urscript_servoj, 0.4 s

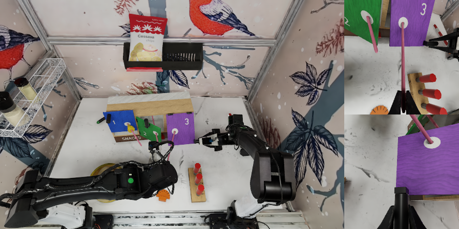R joints -4 92 56 -33 -54 -103, 332 -192 129, 25 79 -56, 86 9 51, 18. L joints -77 80 62 -34 -38 -65, 183 -20 208, 71 -32 -63, -12 -93 34, 5. Camera -116 -31 883, 63 -2 -77, -1 -100 2
servoj([-0.0641, 1.5997, 0.9728, -0.5727, -0.9354, -1.8011]) # right
rq_move(205) # right
servoj([-1.3468, 1.3959, 1.0884, -0.5887, -0.6606, -1.1271]) # left
rq_move(241) # left

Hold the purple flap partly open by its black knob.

rq_move(255) # right
servoj([-1.2439, 1.4576, 1.0946, -0.4775, -0.6052, -1.0085]) # left
rq_move(255) # left
